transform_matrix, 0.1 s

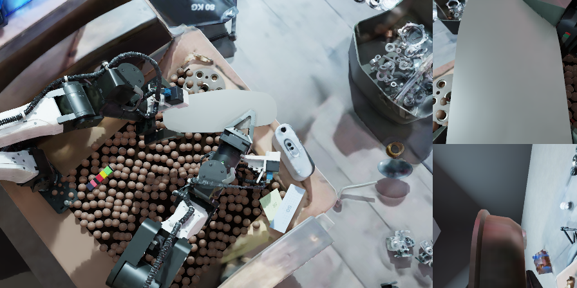R 453 -77 172, 96 27 -2, -2 -1 -100, 34. L 336 42 184, 57 -50 -65, -63 -78 4, 93. Camera 214 -218 1123, 15 16 -98, 72 -69 0
right matrix: 0.270 -0.022 0.963 0.453 -0.963 -0.012 0.270 -0.077 0.006 -1.000 -0.025 0.172; gripper: 0.034
left matrix: 0.523 -0.630 0.574 0.336 -0.385 -0.776 -0.500 0.042 0.760 0.041 -0.648 0.184; gripper: 0.093

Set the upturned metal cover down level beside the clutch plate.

right matrix: 0.270 -0.022 0.963 0.453 -0.963 -0.014 0.270 -0.077 0.008 -1.000 -0.025 0.172; gripper: 0.015
left matrix: 0.522 -0.623 0.583 0.338 -0.404 -0.782 -0.474 0.043 0.751 0.012 -0.660 0.184; gripper: 0.094
